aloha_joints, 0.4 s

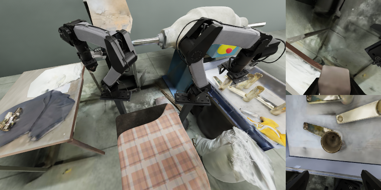R joints -76 58 47 -64 -10 -7, 79 -427 129, 23 -18 -96, -91 -39 -14, 92. L joints 64 49 54 -76 8 108, 86 391 180, 25 23 -94, -66 -67 -34, 47. Camera -415 -9 559, 62 11 -78, 11 -99 -5
[1.125, 0.852, 0.938, -1.319, 0.138, 1.891, 0.51, -1.326, 1.018, 0.817, -1.125, -0.168, -0.118, 1.00]

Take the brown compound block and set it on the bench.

[1.399, 1.002, 1.055, -1.280, 0.083, 1.860, 0.03, -1.388, 1.037, 0.596, -0.861, -0.096, -0.171, 0.99]
